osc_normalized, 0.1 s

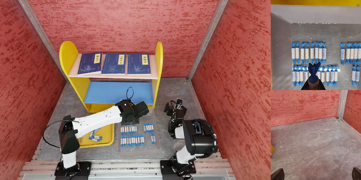R 372 -344 115, 95 -21 -23, -23 -97 -5, 93. L 229 -30 162, 33 1 -94, 8 -100 2, 11. Camera -118 -62 887, 63 0 -77, -1 -100 -1

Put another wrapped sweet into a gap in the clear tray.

[0.000, 0.000, 0.000, 0.000, 0.000, 0.000, -1.00, 0.015, -0.065, -0.068, -0.003, -0.012, -0.006, 0.87]
